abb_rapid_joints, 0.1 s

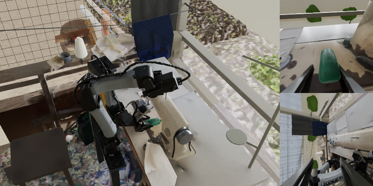R joints -21 72 84 -79 -63 13, 262 -169 353, 47 77 -42, -3 -46 -89, 65. L joints -74 126 50 36 -61 -35, 255 -122 23, 94 -11 -31, -12 -99 -3, 57. Camera -159 -1008 1100, 28 69 -66, 93 -37 0
T_ROB_R: MoveAbsJ [-20.7,72.2,83.8,-79.3,-62.9,12.5], vmax, fine, tool0;
T_ROB_R: g_MoveTo 65.1;
T_ROB_L: MoveAbsJ [-74.1,125.8,49.6,35.8,-61.2,-35.2], vmax, fine, tool0;
T_ROB_L: g_MoveTo 57.3;

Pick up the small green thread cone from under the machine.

T_ROB_R: g_MoveTo 65.4;
T_ROB_L: MoveAbsJ [-74.2,125.9,49.4,37.8,-59.6,-33.5], vmax, fine, tool0;
T_ROB_L: g_MoveTo 46.5;
